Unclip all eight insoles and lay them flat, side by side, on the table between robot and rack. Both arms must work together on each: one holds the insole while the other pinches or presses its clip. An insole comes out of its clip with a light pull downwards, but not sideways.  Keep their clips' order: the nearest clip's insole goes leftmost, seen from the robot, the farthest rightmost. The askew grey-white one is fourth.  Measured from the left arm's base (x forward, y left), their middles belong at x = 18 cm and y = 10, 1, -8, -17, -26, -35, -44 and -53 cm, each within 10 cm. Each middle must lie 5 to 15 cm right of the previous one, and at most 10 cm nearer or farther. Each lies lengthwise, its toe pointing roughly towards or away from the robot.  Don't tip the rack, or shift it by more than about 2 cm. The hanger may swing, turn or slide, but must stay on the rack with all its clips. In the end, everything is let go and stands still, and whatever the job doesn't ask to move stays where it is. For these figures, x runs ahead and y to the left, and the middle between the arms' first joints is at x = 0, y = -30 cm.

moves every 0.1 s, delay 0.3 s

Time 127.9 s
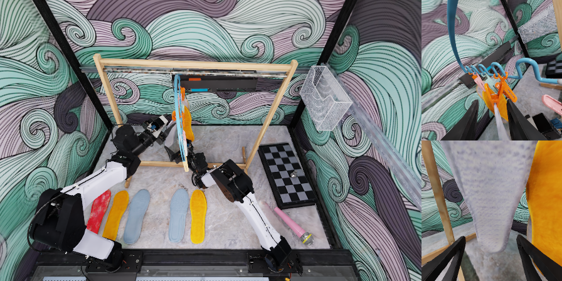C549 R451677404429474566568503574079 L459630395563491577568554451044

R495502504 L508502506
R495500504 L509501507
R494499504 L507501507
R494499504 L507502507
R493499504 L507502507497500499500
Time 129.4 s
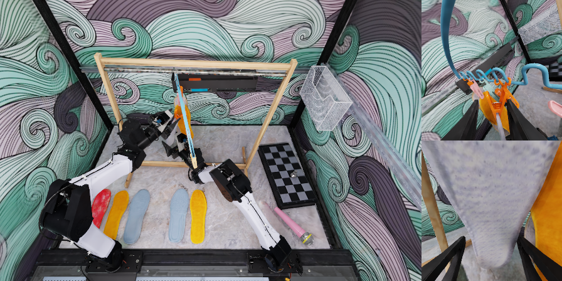C549 R447675409431474567569504572079 L463629401564490576568554450044

R498501498 L501503502
R498501498 L501503501
R498501498 L500503501
R498501498 L500502501
hold
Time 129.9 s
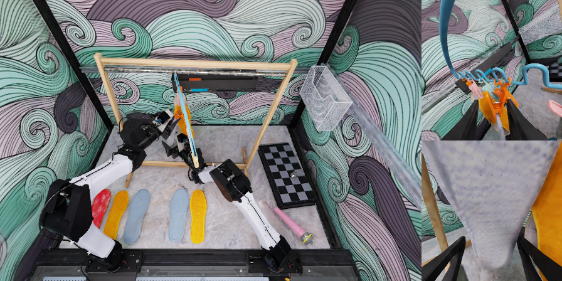C549 R447675409431474567569504572079 L463629401563491577568552449044

hold
hold
hold
hold
hold
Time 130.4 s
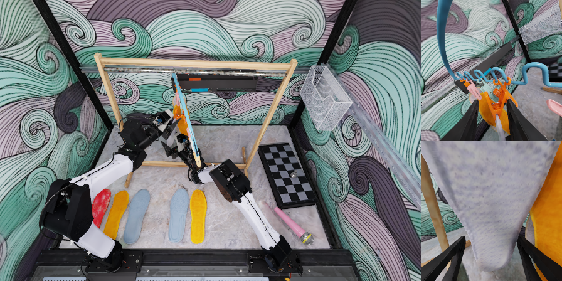C549 R447675409431474567569504573079 L463630401563492577569552449044

hold
hold
hold
L500498499
L500498499
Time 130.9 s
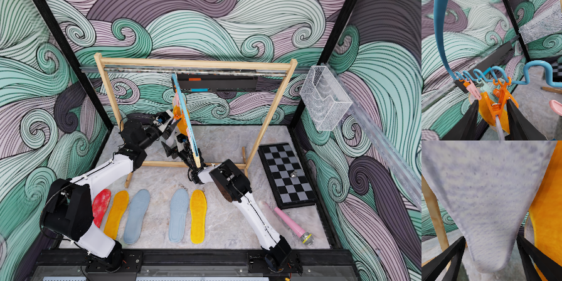C549 R447675409431474567569504573079 L463630401563492577569552449044

L500498499
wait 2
L500498499
hold
L500498499
hold
L499499497501500500516
L498500495501500500516
L496500493501500500509
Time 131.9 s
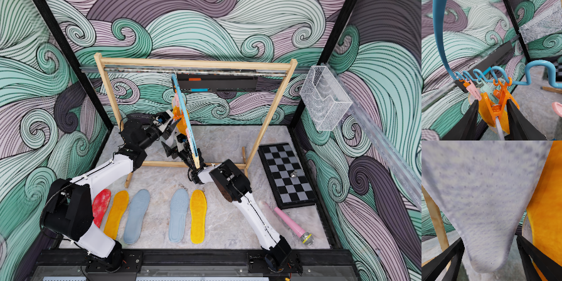C549 R447675409431474567569504573079 L463630401563492577569552449044

L495501490
L495502489
L495501488
L495500489
L495501490
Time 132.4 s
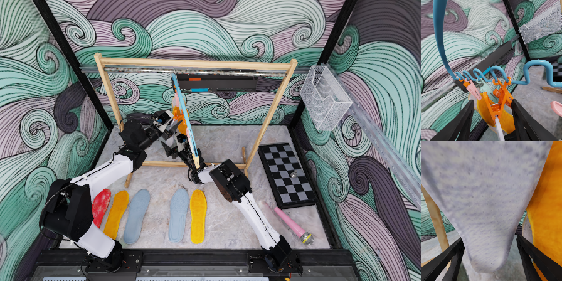C549 R447675409431474567569504573079 L463631401563492577569552449059

L496501492
L496501494
L496501495
L496501495
L496501495
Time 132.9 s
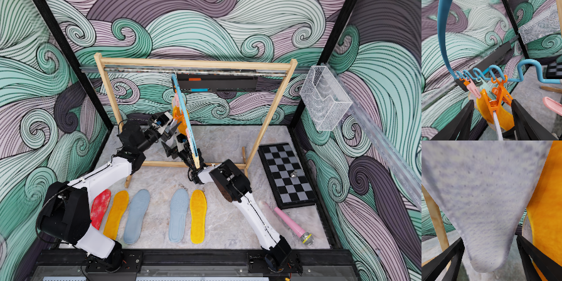C549 R447675409430474567569504573079 L463631399563492577569552449059

L496501495
L497500495
L499499497
hold
hold
hold
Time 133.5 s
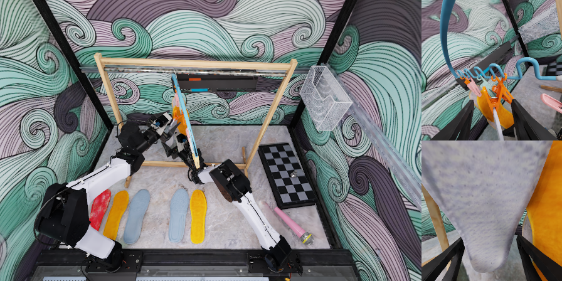C549 R447675409430474567569504573079 L462631398563492577569552450059

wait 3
R500499500500499500500 L501501501500500500494
R500499499501497500500 L502501503500499500494
R499499499501494500500 L505500506500498500500
R498499497501492499500 L507500509500497500500
R499498499501493500500 L506500509500497500500
R501498501501494500500 L507500512500496500500
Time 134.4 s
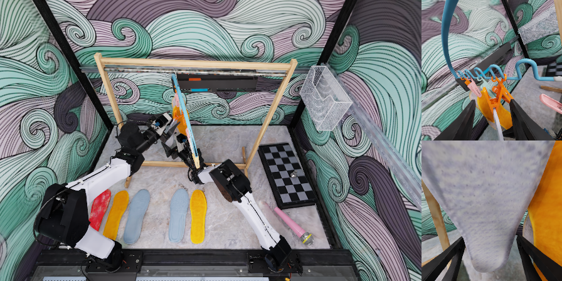C549 R446675408429474566568503574079 L462631398563491577569552450054

R502498502501495500500 L507499514500495500500
R501498501501496501500 L507498514500495500500
R501498502501497501500 L507499513500496500500
R501498502 L506500513500496500500
R501497503 L505501512499497500500
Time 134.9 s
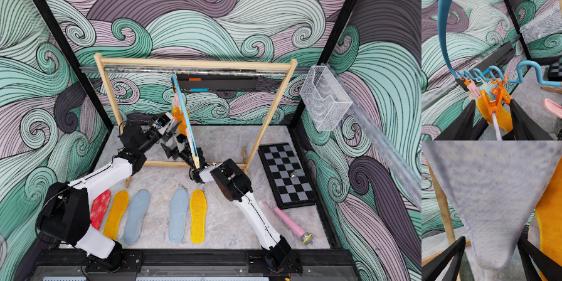C549 R446675407424474560562501579079 L463630399561491579570552451054

R502497504 L504501510499497500500
R502497504 L503500508
R503497505 L503501507
R503497505 L504501507
R503497505 L504501507
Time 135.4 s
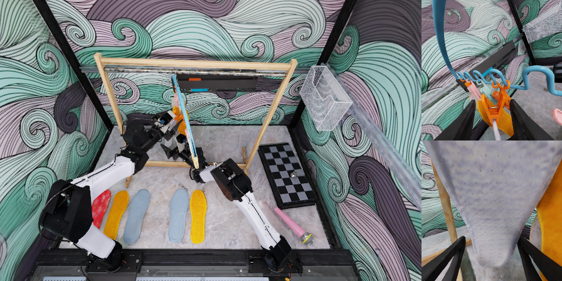C549 R445675407423475558560501580079 L464630401559491580572552453054

R503497505 L504501507
R502497505 L504501507
R502497504 L504501507
R501496502 L503502505
R500496501 L502503503
R500496501 L501503502
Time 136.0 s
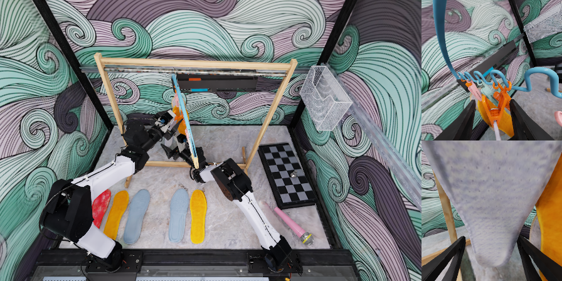C549 R445676407422475558559501580079 L464630401558490581572552454054

R500496501 L501502501
R500496501 L500502501
R500495501 L500502501
R500496500 L501502501
R501497500 L501502501
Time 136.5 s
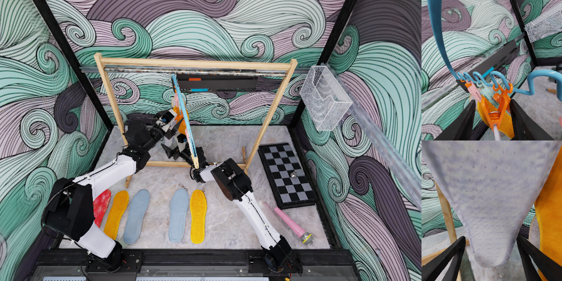C549 R446676407422475558559501580079 L465630402558491581572552454054

R501497500 L500502501
R501498500 L500502501
R501497500 L501502501
R501497500 L501502501
R501497500 L501502501
R501498500 L500502501
R501497500 L501502501
R501498500
R501498500500500500495
R501498500500500500495
R501498500500500500494
R501498500500500500494
R501498500500500500494
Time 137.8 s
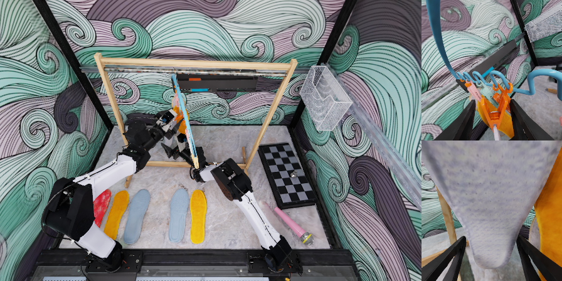C549 R446675407423474558559502580076 L465630402558491581572552454054

R500498500500500500494
R500498500500500500494
R500498500500500500494
R500498500500500500494
R500498499500500500495
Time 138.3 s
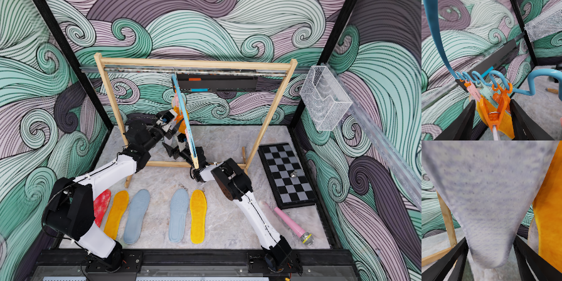C549 R446675408423474558560502580066 L465630402558491581572552454054

R500498500500500500495
R500498500500500500507
hold
R500498500
R500498499
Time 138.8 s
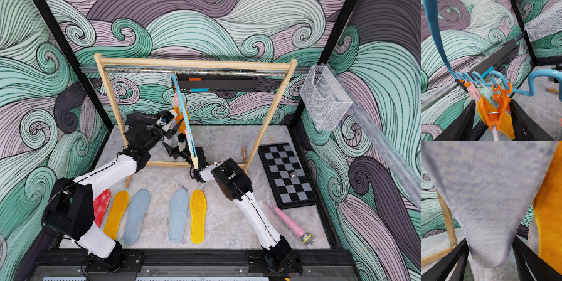C549 R446675408423474558559502580063 L465630402558491581572552454054

hold
R500498499
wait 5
L500500500500500500495
L500500500500500500495
R500498500 L500500500500500500494
R499498500 L500500500500500500494
R500497500 L500501499500500500494
R500497500 L501501499500500500494
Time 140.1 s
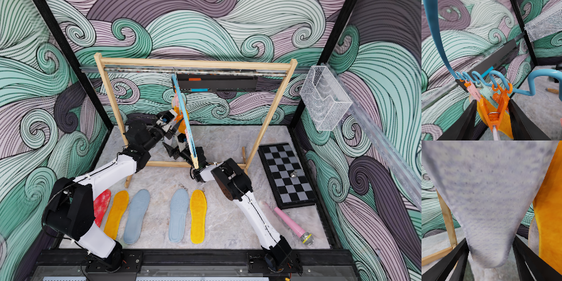C549 R446676408423474558559502580063 L465630402558491581572552454049

R500498500 L501502499500500500494
R500498500 L501503499500500500494
R500497500 L501504499500500500494
R500497500 L501505499500500500494
R500497500 L501506498500500500494
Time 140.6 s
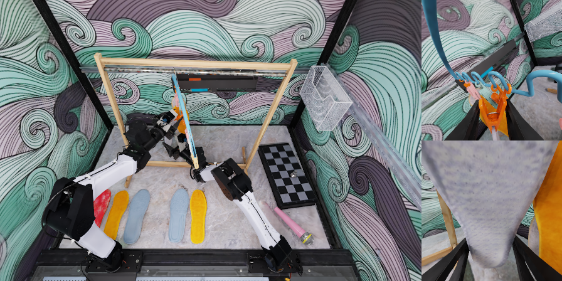C549 R446676408423474558559502580063 L465630402558491581572552454038

R500497500 L501507498500500500494
R500497500 L500508498500500500494
R500497500 L500509498500500500494
R498501500 L499508498500499500495
R497504501 L499508498
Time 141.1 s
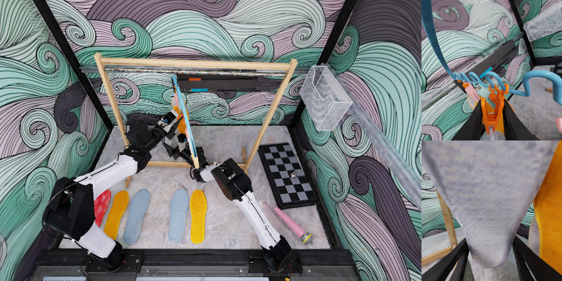C549 R446676408423474558559502580063 L466631402558492581572552454028

R501507493 L500508498
R506510485 L500509498
R510512471497501499500 L500509498
R512503462496502499500 L498508498
R510486463498503501500 L498508498
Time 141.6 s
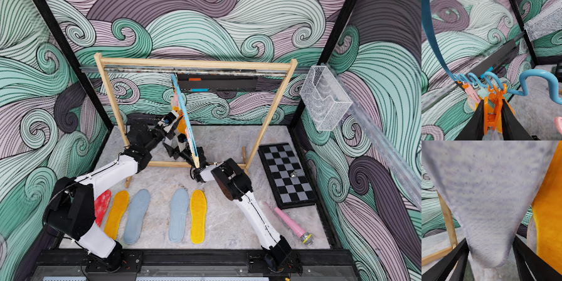C549 R446677407422475558559502580063 L466631402558491581572553455024

R501479462497505501500 L498508499
R496485462493506500500 L498508498
R496496469492507498500 L498508498
R493507471487508496500 L498508498
R493516472484509493500 L498508499
